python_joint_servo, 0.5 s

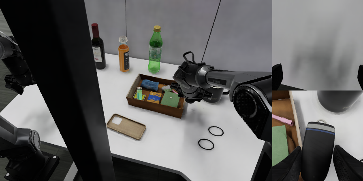R joints 37 108 -69 -40 46 73, 382 -147 104, 49 -19 -85, -22 -97 8, 40. L joints 28 74 -44 -2 53 17, 211 422 131, 15 8 -99, 23 -97 -4, 99. Camera -183 -91 653, 68 20 -70, 29 -96 0
right.servo_j([0.645, 1.890, -1.196, -0.696, 0.796, 1.268])
right.gripper.move(0.040)
left.servo_j([0.493, 1.299, -0.768, -0.029, 0.928, 0.302])
left.gripper.move(0.099)

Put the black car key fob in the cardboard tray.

right.servo_j([0.782, 2.004, -1.337, -0.680, 0.728, 1.145])
right.gripper.move(0.029)
